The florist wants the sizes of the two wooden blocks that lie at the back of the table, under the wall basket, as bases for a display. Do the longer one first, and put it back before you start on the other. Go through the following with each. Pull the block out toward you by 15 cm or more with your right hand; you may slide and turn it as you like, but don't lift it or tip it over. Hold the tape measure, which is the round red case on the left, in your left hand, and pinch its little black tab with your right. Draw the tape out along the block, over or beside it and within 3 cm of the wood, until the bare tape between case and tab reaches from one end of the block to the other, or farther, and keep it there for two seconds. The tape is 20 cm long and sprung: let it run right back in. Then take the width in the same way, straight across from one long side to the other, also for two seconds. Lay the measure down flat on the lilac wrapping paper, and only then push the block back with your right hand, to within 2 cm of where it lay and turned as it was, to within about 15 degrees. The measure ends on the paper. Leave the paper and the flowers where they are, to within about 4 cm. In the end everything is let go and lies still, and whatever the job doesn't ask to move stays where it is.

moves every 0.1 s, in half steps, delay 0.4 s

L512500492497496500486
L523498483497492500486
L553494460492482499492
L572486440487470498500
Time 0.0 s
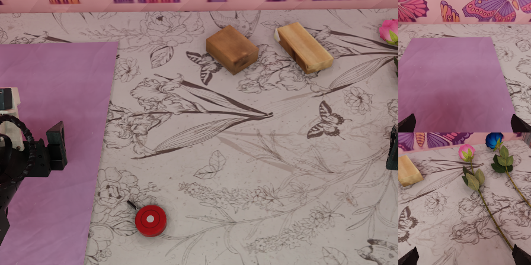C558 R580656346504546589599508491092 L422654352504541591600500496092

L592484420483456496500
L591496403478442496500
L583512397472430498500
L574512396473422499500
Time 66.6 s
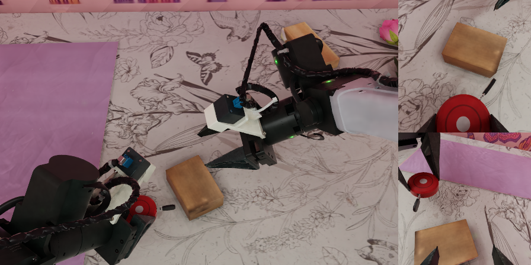C558 R492653338411543483476489596052 L469659315544573552577498437050

R467524434474494501500 L510478539522482489490
R471532451477498501500 L509474535521488490490
R480528470481502503500 L508474530519490491490
R485526479483502504500 L506476529518492493490
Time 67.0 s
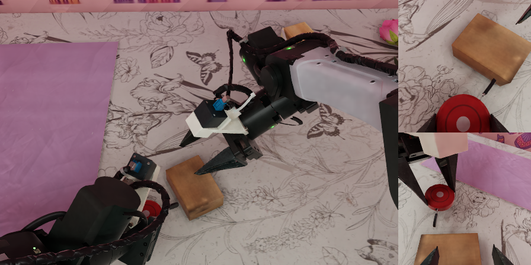C558 R486655333418544463455490589052 L470664317530574559589499455050

R494522481481502503500 L505478527518492493490
R500516482481500503500 L507478526516492494490
R503514479480500501500 L507480523515492493490
R506516476479500500500 L506484516512496495490
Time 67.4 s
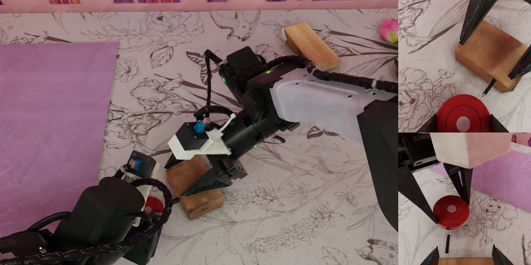C558 R481659328419543460453492588052 L470664318530573562591499458050

R508516475477500498500 L506486513509498495490
R508516472476498500500 L504492507505500496490
R506514476479498500500
R506514482483498499500
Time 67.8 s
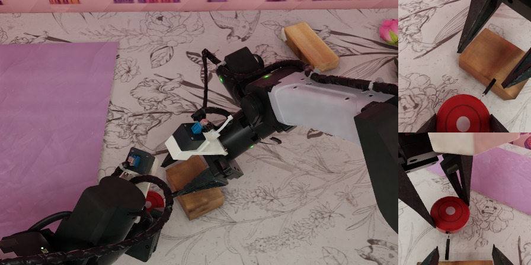C558 R480659329418543462454490588052 L470663320528570566592500461050

R505512488489500496500 L497504497
R505508493493500498500 L499506496
R503502497 L499506496
L499504496
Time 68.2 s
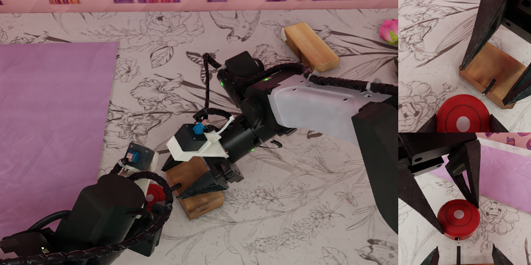C558 R480660327418540459453495588052 L471661322529567568592499461050

L499504496
L500502497
hold
hold
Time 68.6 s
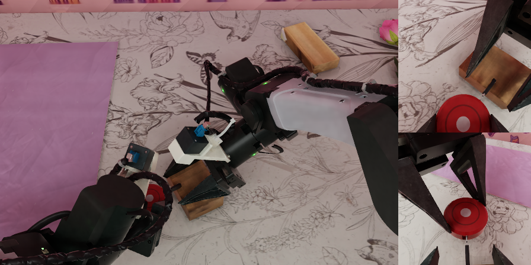C558 R480661325418538457453500588052 L471661322529567568592499461050

hold
hold
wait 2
R498500501503500500460
R498500501503500500460
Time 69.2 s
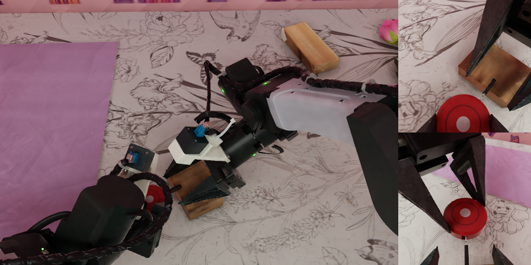C558 R480661325418538457453500588052 L471661321530567568592499461050

R498500501503500500467
R500500503503500500487
hold
hold
